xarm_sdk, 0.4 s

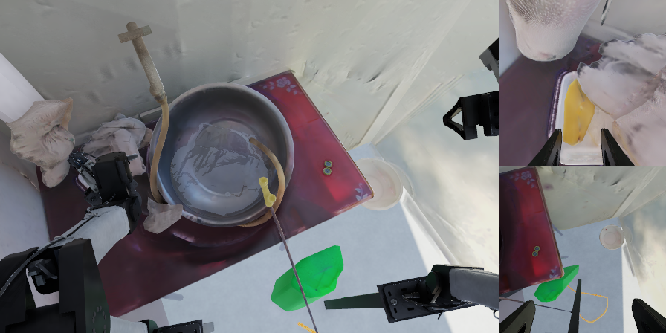R 279 -350 305, 49 1 -87, 1 -100 0, 92. L 385 409 49, 57 54 -62, 68 -74 -1, 39. Camera 36 98 771, 42 -7 -91, -17 -98 0
right.set_servo_cartesian([278.8, -350.2, 305.2, -180.0, -29.0, 0.7])
right.set_gripper_position(850)
left.set_servo_cartesian([384.9, 408.7, 49.3, -178.8, -51.9, 41.6])
left.set_gripper_position(363)

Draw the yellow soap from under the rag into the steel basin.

right.set_servo_cartesian([278.9, -350.2, 305.3, -180.0, -29.1, 0.7])
left.set_servo_cartesian([390.0, 417.1, 36.1, -178.8, -51.8, 41.2])
left.set_gripper_position(357)
